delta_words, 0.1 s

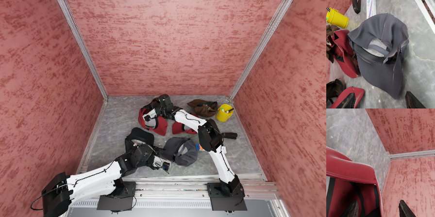R -109 718 569, -86 41 29, -29 -88 38, 46. L 12 759 269, 73 58 37, -15 66 -74, 60. Camera 890, 1 77 63, 100 -1 0

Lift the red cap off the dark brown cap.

R left 17 down 13 away 9 tipnear 1 cw 1 tipright 1 close 1 L left 29 up 15 away 17 tipnear 7 ccw 6 tipright 8 open 1
